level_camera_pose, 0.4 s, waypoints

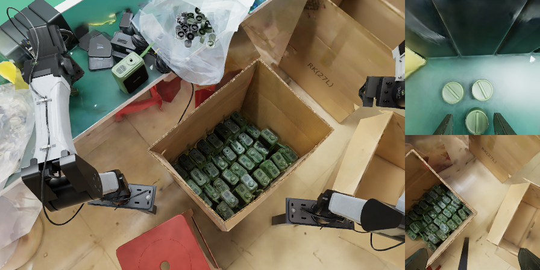R 440 611 327, 6 88 47, 100 -2 -9, 92. L -406 700 426, -44 81 39, 68 1 73, 42. Camera 1487, 0 94 34, 100 0 0
R610653332506588547600498491092 L399675356456581539568501573042

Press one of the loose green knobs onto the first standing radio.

L399675357456581539568501573042
